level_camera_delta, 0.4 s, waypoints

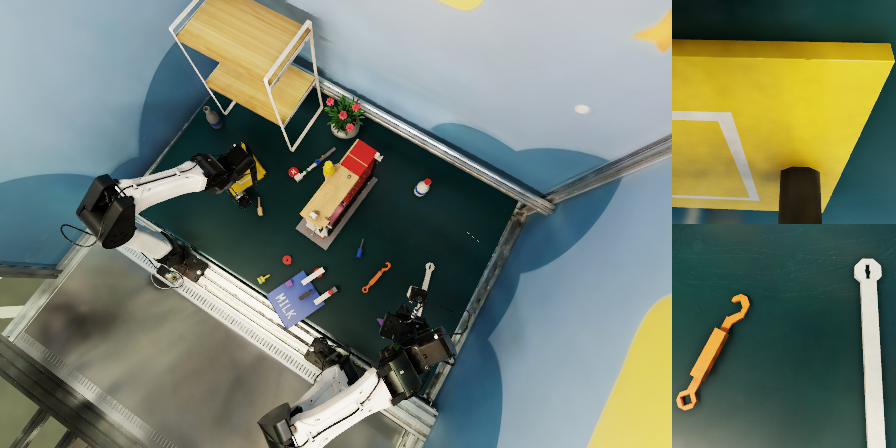R 179 836 -49, 16 82 55, 96 1 -29, 0. L -358 960 373, -28 86 42, -80 3 -59, 37. Camera 1007, 1 98 21, 100 -1 0

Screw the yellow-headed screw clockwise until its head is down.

R499500500500500500500 L491521502497501502501
